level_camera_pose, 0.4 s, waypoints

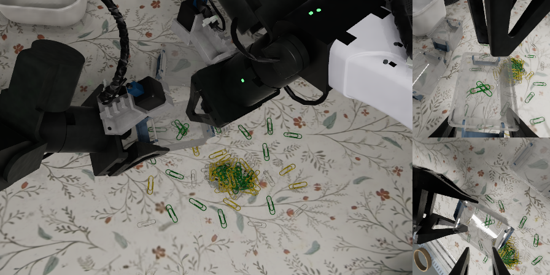R 20 574 257, -49 87 1, 72 39 58, 25. L -41 632 247, 78 59 21, 28 -1 -96, 56. Camera 704, 4 93 36, 100 -5 0
R505644314451587501572539558025 L490658312578559521528499404056

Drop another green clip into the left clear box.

R530657323490595528599508509026 L490658312578559522528499404014
